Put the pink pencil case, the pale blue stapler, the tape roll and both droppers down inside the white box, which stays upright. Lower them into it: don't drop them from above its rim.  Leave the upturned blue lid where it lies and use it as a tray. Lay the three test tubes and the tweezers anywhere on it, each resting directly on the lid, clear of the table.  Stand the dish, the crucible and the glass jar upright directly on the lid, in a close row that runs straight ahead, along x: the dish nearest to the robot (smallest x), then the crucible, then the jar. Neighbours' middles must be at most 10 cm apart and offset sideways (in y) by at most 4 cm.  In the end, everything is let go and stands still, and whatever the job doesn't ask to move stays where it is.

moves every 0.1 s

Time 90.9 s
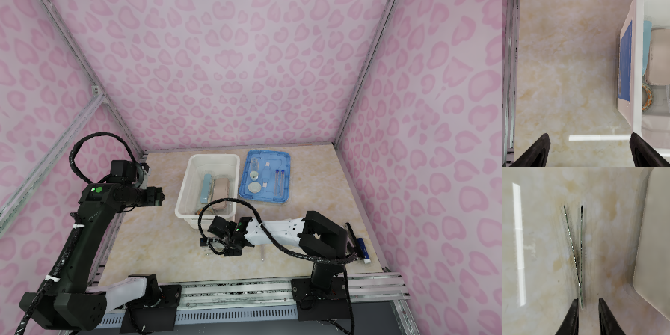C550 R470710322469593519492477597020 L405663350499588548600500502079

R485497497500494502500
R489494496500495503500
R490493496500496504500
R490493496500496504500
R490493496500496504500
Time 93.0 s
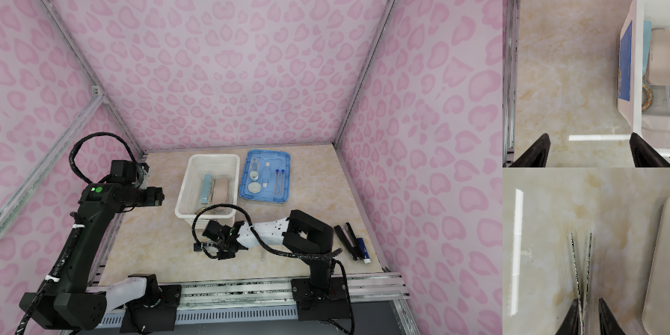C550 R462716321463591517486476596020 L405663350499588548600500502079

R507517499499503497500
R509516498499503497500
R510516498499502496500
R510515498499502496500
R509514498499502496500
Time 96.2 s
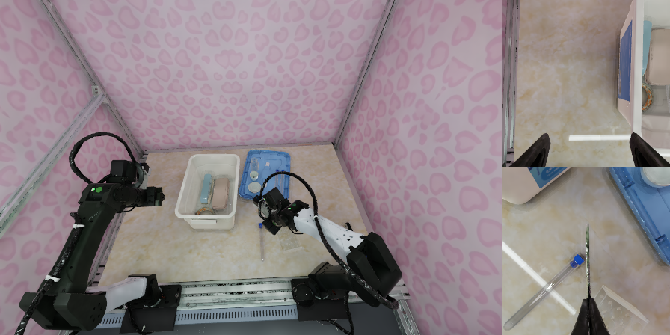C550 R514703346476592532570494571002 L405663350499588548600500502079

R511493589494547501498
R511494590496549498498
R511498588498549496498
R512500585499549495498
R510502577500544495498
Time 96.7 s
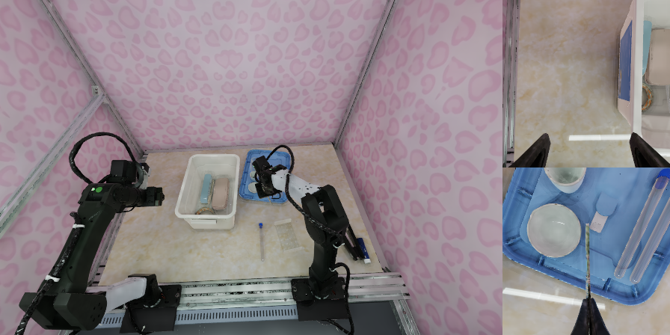C550 R513705382499594533598494521002 L405663350499588548600500502079

R509503569501540494498
R507503552500532494498
R506503539500525495498
R507501523498517496498
R508499514498511496498
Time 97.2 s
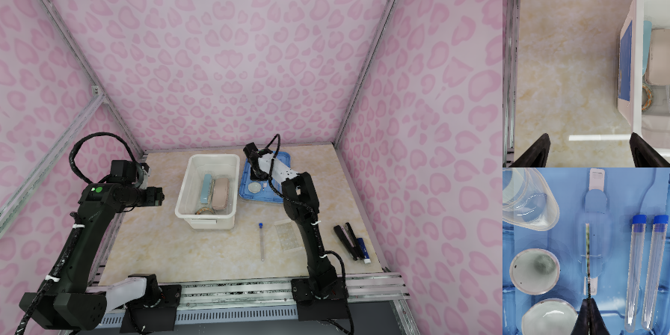C550 R510709402513594531599490489002 L405663350499588548600500502079

R509497507498507496498
R510496503499504497498
R510496501500503497498
R509495502501502498498
R508495503501502498498
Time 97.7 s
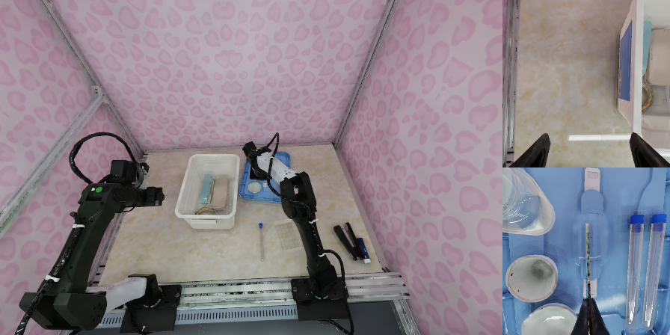C550 R511709402515595529598489486002 L405663350499588548600500502079

R508495503
R507495503
R505495503
R501496503
R499497502
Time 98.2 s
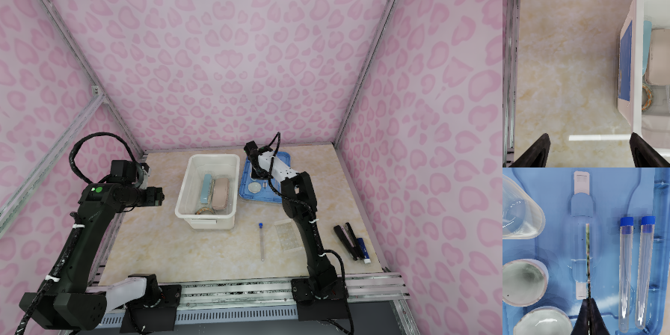C550 R513709403517594529598487484002 L405663350499588548600500502079

R499498502
R499498501
hold
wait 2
R499506500
R499512500
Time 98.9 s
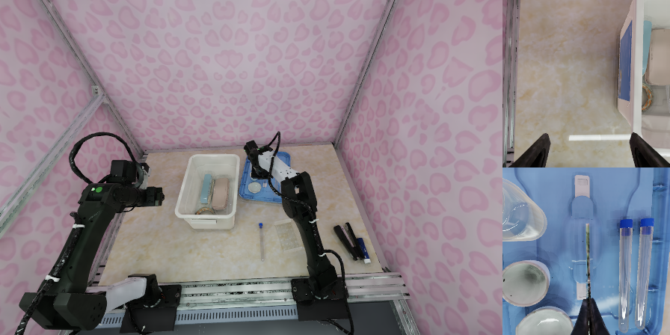C550 R513708403517594529598487484002 L405663350499588548600500502079

R499518500
R500525499
R500526498
R499524499
R499518501
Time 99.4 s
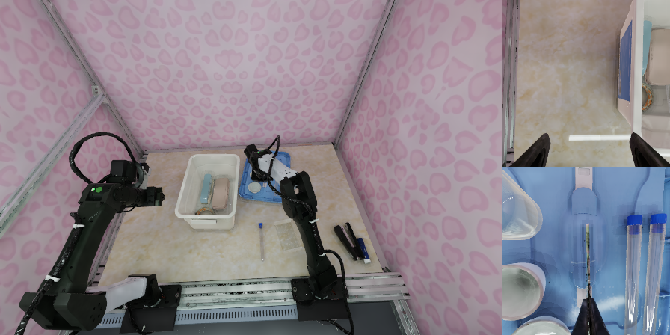C550 R513713403517594530598487484002 L405663350499588548600500502079

R499515501
R500514499
R500514498
R501514497
R501513497
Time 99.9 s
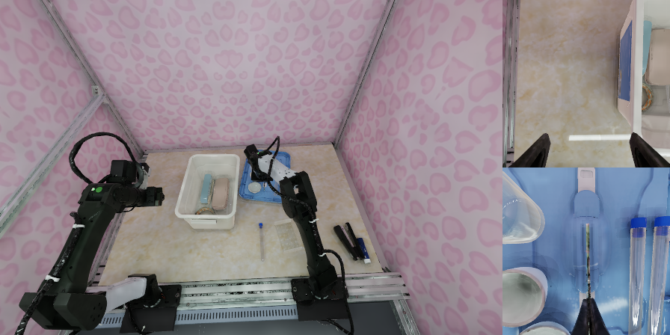C550 R513714404517594531598488484002 L405663350499588548600500502079

R501512497
R500507498
R500502500
hold
hold
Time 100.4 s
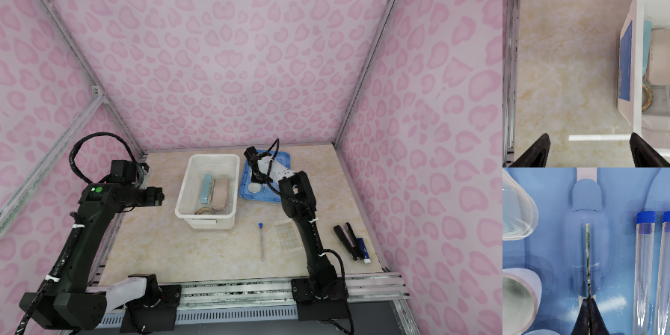C550 R513717403517594529598487485002 L405663350499588548600500502079

hold
hold
R500499499500500500516
R500499499500500500516
R500499500500500500512
hold
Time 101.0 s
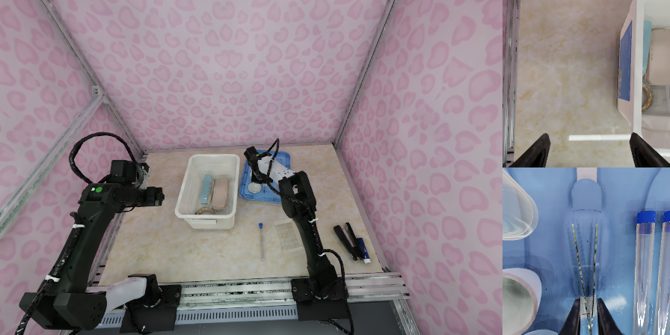C550 R513717403517594529598487485017 L405663350499588548600500502079

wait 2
R499488497
R499477494
R497466479500500501500
R494455468501499503500
R491455446502497505516
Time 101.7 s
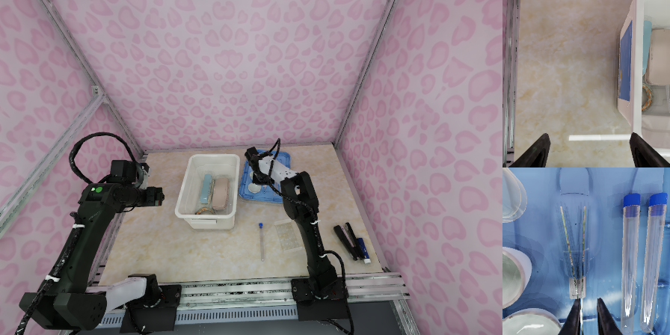C550 R515713396518595527598486484021 L405663350499588548600500502079

R484462430503495507516
R480478420503494508509
R478489423504495509500
R478496427504496510500
R478497428505497511500
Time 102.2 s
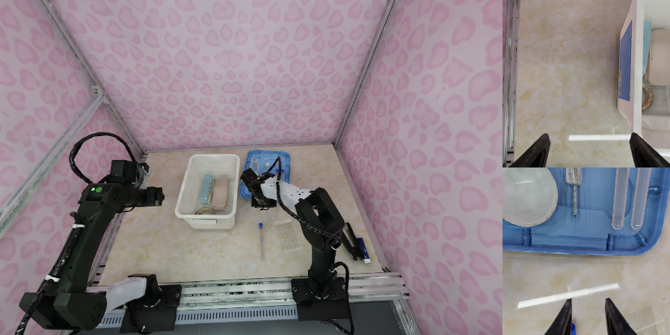C550 R512708362513595527599489492033 L405663350499588548600500502079

R478498429505497511500
R478499428505497510500
R480501437504497509500
R483503443503497507500
R488503459503497505500
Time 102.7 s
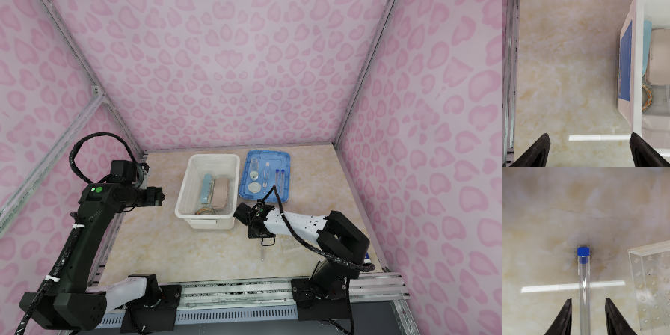C550 R506710333503595530600496501033 L405663350499588548600500502079

R491502469502497503500
R495499485502499503500
R497496494502500502500
R498495499502501502500
R498495500
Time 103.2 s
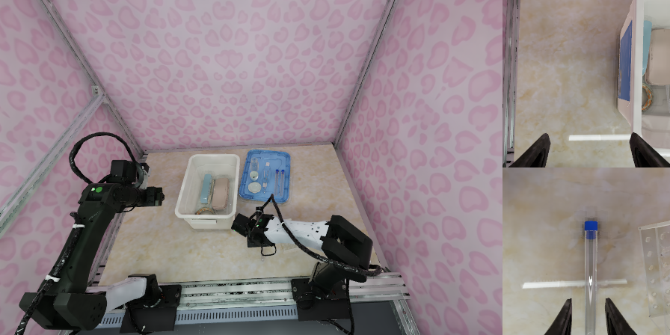C550 R505712328502595530600498502033 L405663350499588548600500502079

R499495500
R499495500
R499496500
R499498500
hold
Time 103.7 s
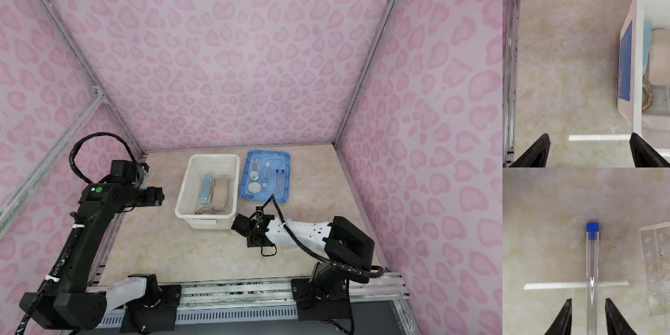C550 R504710328500595532600499503033 L405663350499588548600500502079

hold
hold
R501505500
R501510500
R503516501
R503520502500501500500
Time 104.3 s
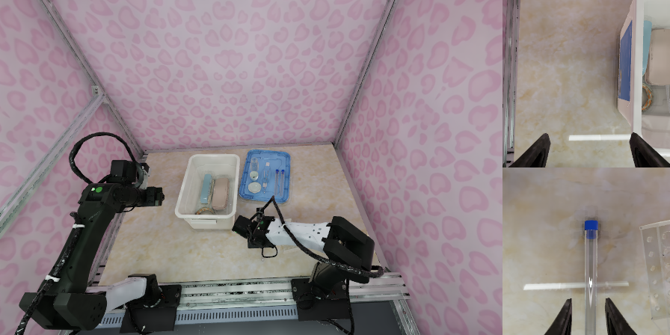C550 R505712327500595532600499503033 L405663350499588548600500502079

R502521504
R501521504500502500500
R500517504
R501514504
R501510504
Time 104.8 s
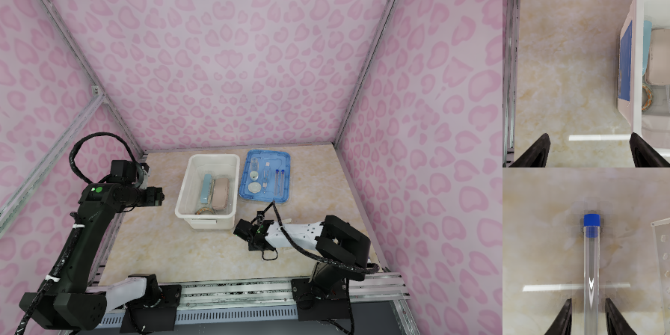C550 R505718327499595533600500503033 L405663350499588548600500502079

R502508504
R502506503
R503506503
R503506502
R504506502
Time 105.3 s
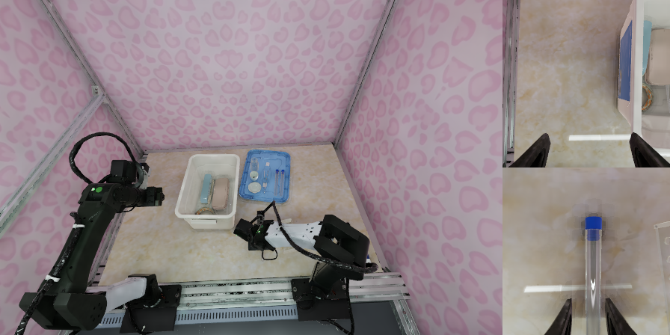C550 R505719328499594533600500502033 L405663350499588548600500502079

R503505501
R502502501
hold
hold
hold
hold
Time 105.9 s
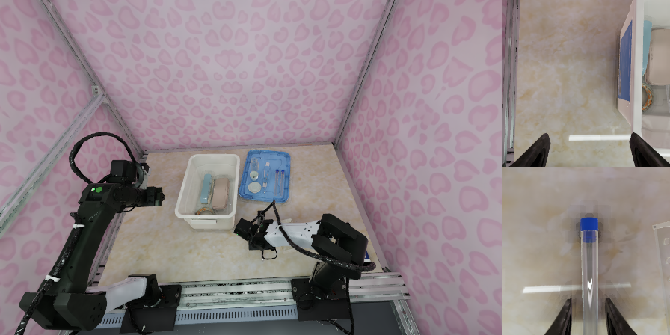C550 R505720328500595532600499501033 L405663350499588548600500502079

R500501499500499499473
R500500499500499499473
R500500499500500499487
R500500499500500500493
R500500499500500500493
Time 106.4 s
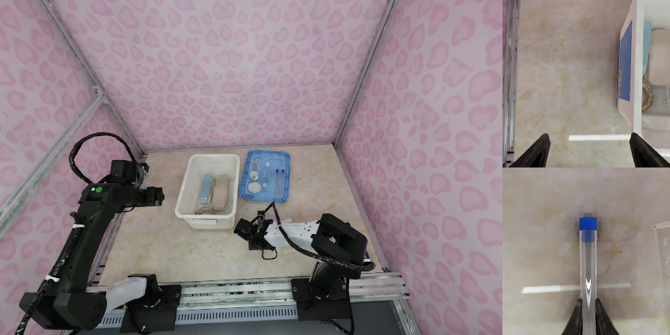C550 R506720328501595533600499501013 L405663350499588548600500502079

R500500499500500500494
R500489499
R500478499
R501462505499498499490
R500448511
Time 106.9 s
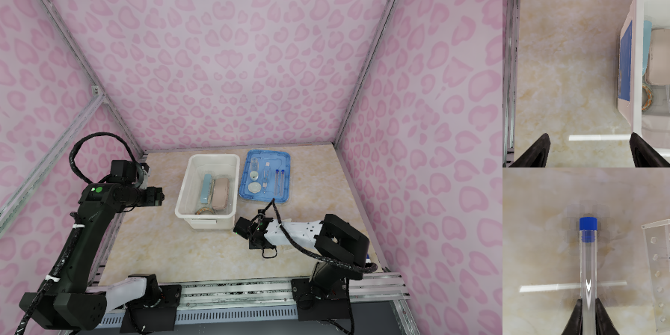C550 R506715329503595532600497501013 L405663350499588548600500502079

R503449529500497501490
R512460542
R519476557498500499490
R518487564498500500490
R515495570498500501490
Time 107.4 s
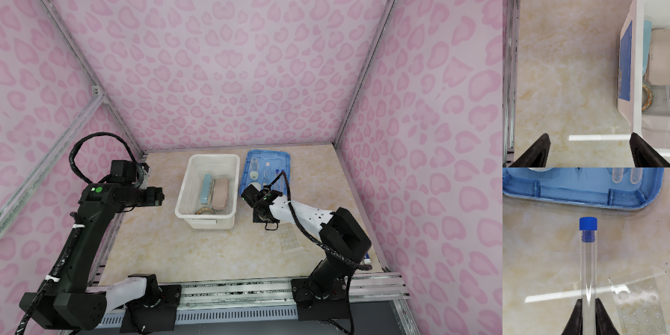C550 R512703348505594533600497494013 L405663350499588548600500502079

R512496573500500502490
R508495578502500504490
R507494581503500505490
R506496581503500505490
R506498580503500505490
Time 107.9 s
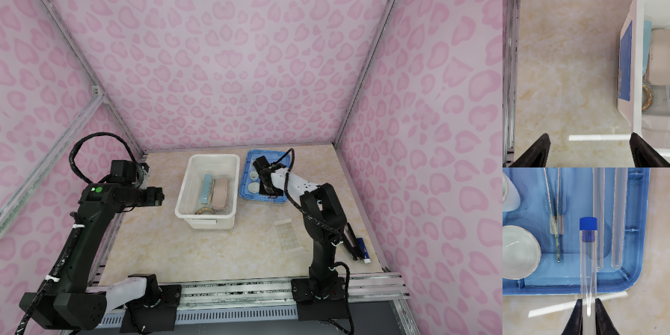C550 R519706379509595531599495485013 L405663350499588548600500502079

R502502569501500505490
R501505559500499504490
R499504541499498503490
R498502529499498503490
R497498515499498503490
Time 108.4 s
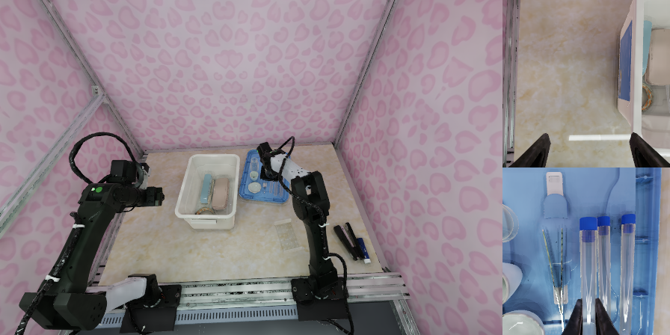C550 R522710402509595531598497482013 L405663350499588548600500502079

R496495508500498503490
R496494504500498503490
R495493504500498503490
R495493505501498504490
R495493505501498504490
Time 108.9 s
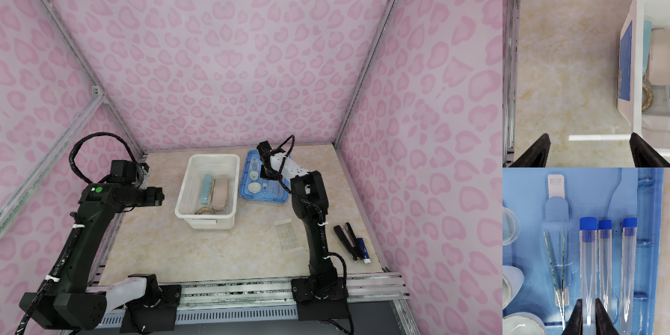C550 R521710403508595530598497483013 L405663350499588548600500502079

R496495504501499503490
R498496504
R498497503
hold
hold
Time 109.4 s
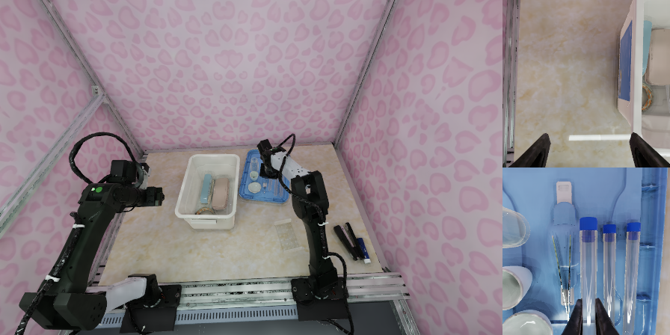C550 R520709404506595531599499484013 L405663350499588548600500502079

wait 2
R501507500
R501513500
R501519500
R501524499
R501524498
R500521499
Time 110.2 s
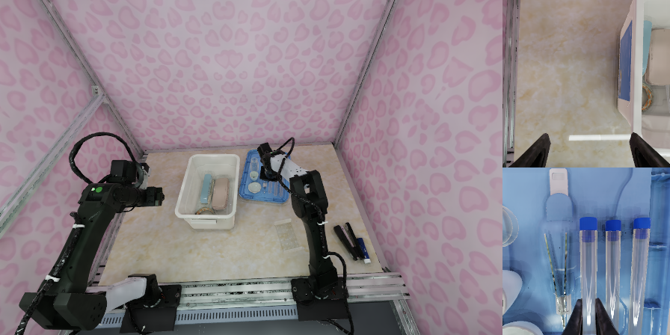C550 R521714404506595530599499484013 L405663350499588548600500502079

R500515501
R500510501
R500508500
R501507498
R501507497
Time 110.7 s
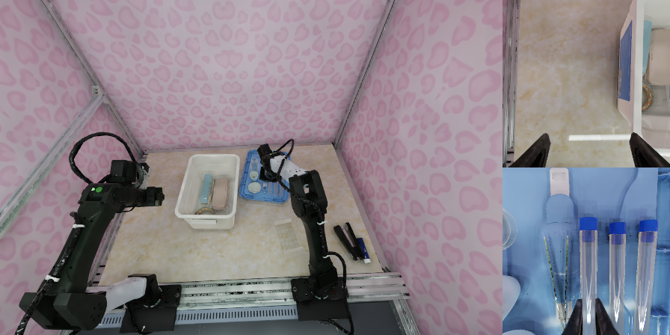C550 R520715404505595531599500484013 L405663350499588548600500502079

R501507497
R501507497
R501505498
R501503499
hold
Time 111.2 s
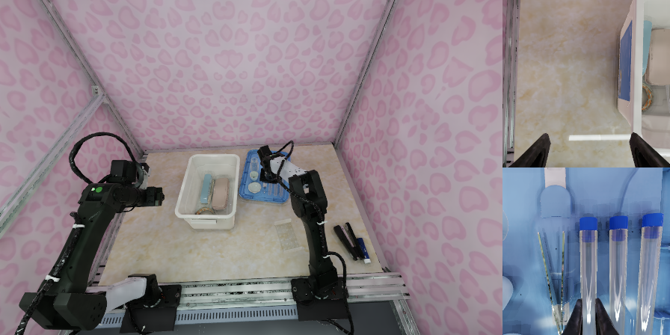C550 R520717404506595531599499484013 L405663350499588548600500502079

hold
hold
hold
hold
R501499500500500500514
R501499500500500500508
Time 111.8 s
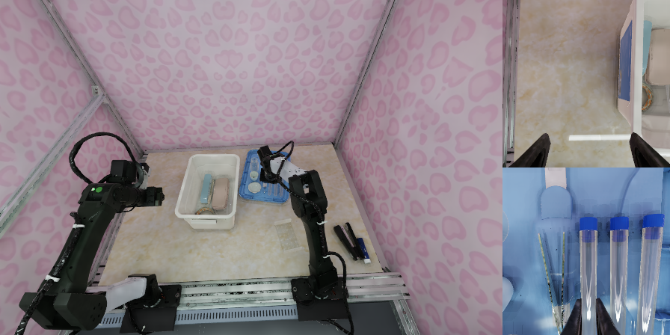C550 R520718404506595531599499484019 L405663350499588548600500502079

R500499500500500500505
hold
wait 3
R500489497
R499479494
R503463486500497500500
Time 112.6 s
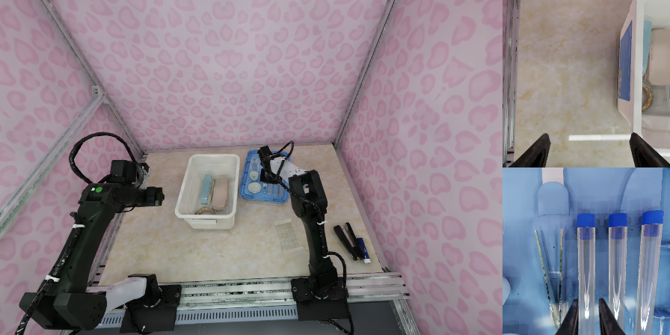C550 R521718402506595529599498484020 L405663350499588548600500502079

R505446480502495500500
R517435468506491501500
R527436457508487501500
R537446451508486501500
R538453457510486501500
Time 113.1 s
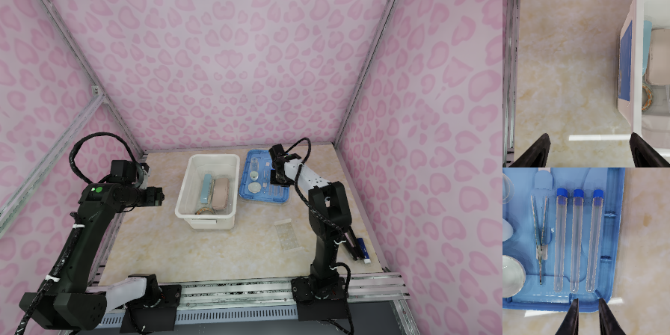C550 R532698387504594534600499493020 L405663350499588548600500502079

R532461466510488501500
R526466471510488501500
R518473480509491501500
R515479485507494501500
R506485494506496501500
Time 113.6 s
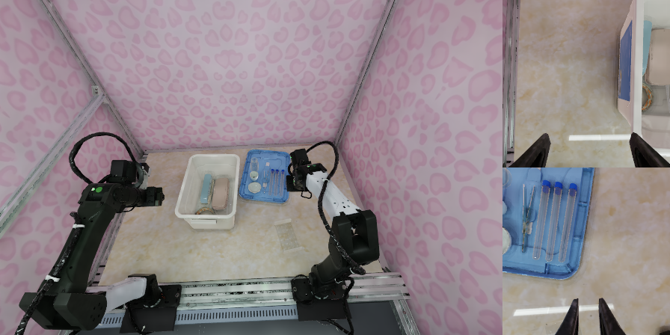C550 R544689375501591542600499500020 L405663350499588548600500502079

R500490499504497501500
R496492501503497502500
R496493502503497502500
R496493502503498502500
R497493502503498502500
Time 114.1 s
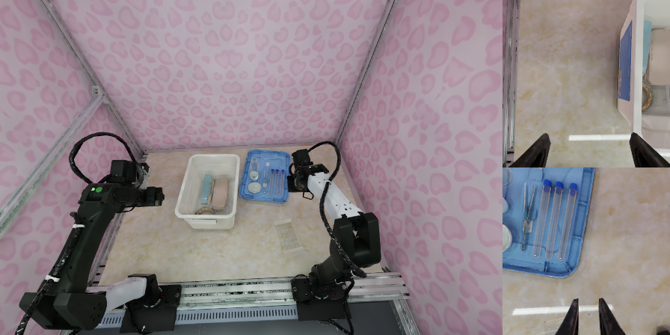C550 R545688375500591542600499502020 L405663350499588548600500502079

R497493502503499501500
R498494502503499501500
R499496502
hold
hold
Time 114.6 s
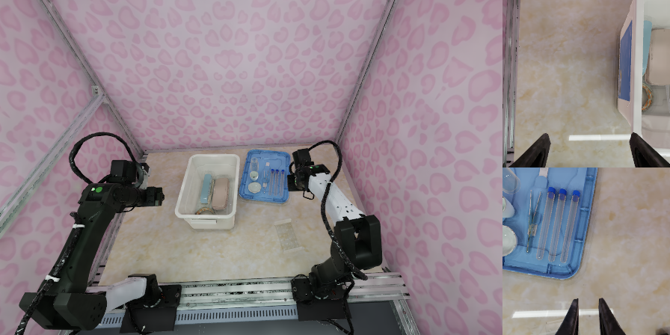C550 R544686375499589545600500502020 L405663350499588548600500502079

hold
hold
hold
hold
hold
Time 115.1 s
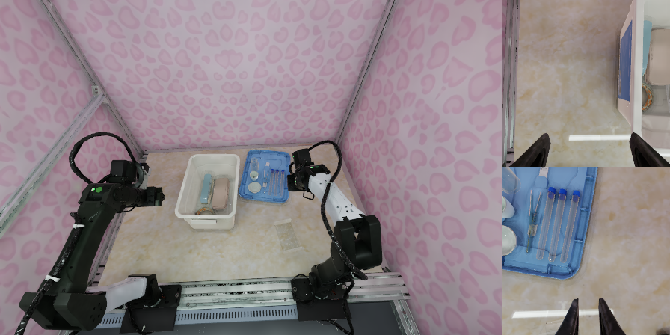C550 R544686375499589545600500502020 L405663350499588548600500502079

hold
hold
hold
hold
hold
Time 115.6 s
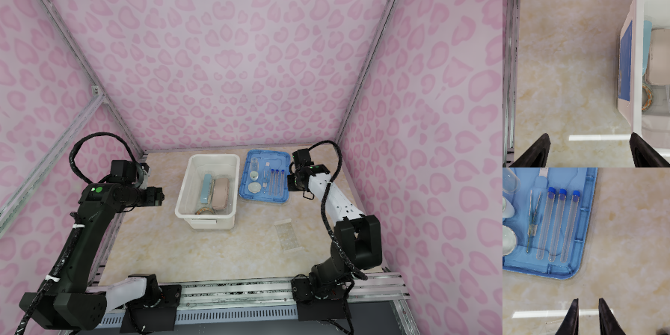C550 R544686375499589545600500502020 L405663350499588548600500502079

hold
hold
hold
hold
hold
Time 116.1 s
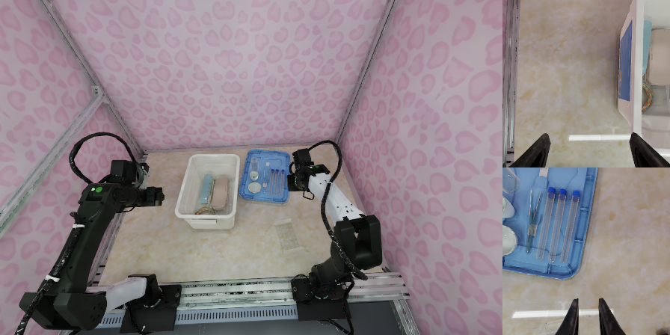C550 R544686375499589545600500502020 L405663350499588548600500502079

done
